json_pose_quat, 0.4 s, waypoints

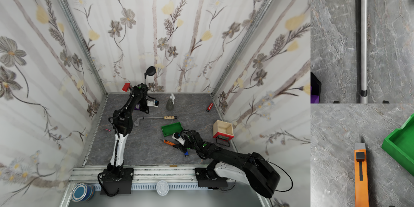R 190 -89 60, 32 67 -67, 90 -44 -1, 45. L 439 123 125, 0 -27 -96, -100 1 0, 37. Camera -112 73 897, 63 -2 -78, -1 -100 1
{"right": {"position": [0.190, -0.089, 0.060], "rotation": [0.218, -0.776, -0.484, -0.341], "gripper": 0.045}, "left": {"position": [0.439, 0.123, 0.125], "rotation": [0.095, 0.696, -0.706, 0.095], "gripper": 0.037}}

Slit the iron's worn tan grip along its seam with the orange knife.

{"right": {"position": [0.193, -0.083, 0.065], "rotation": [0.225, -0.769, -0.481, -0.355], "gripper": 0.044}, "left": {"position": [0.437, 0.119, 0.089], "rotation": [0.095, 0.707, -0.694, 0.091], "gripper": 0.036}}
